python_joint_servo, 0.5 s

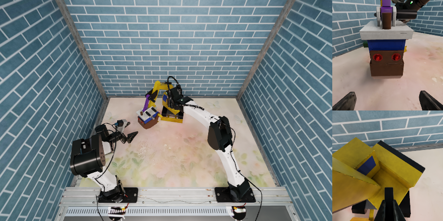R joints 36 136 125 -37 30 29, 547 -20 162, 76 -7 -64, -10 -100 0, 12. L joints 20 96 27 44 68 23, 351 268 124, 64 -75 -16, -76 -65 2, 89. Camera -130 62 874, 64 -1 -77, 0 -100 1
right.servo_j([0.623, 2.374, 2.183, -0.638, 0.531, 0.512])
right.gripper.move(0.012)
left.servo_j([0.352, 1.675, 0.471, 0.768, 1.178, 0.394])
left.gripper.move(0.089)

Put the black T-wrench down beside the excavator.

right.servo_j([0.623, 2.371, 2.177, -0.633, 0.533, 0.512])
right.gripper.move(0.041)
left.gripper.move(0.090)
